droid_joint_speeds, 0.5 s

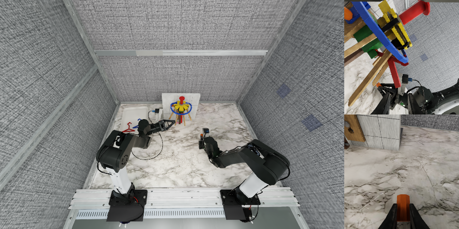R joints 33 100 24 45 25 11, 355 -156 46, 88 7 -46, 11 -99 6, 17. L joints -16 108 42 74 54 -63, 375 58 203, 34 -94 9, -55 -12 82, 26. Camera -57 67 796, 64 0 -77, 0 -100 0

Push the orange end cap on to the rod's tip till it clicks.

[-0.50, 0.26, 0.49, 0.35, -1.11, -1.31, 1.00, 0.07, -0.22, -0.03, -0.19, 0.00, 1.42, 0.72]
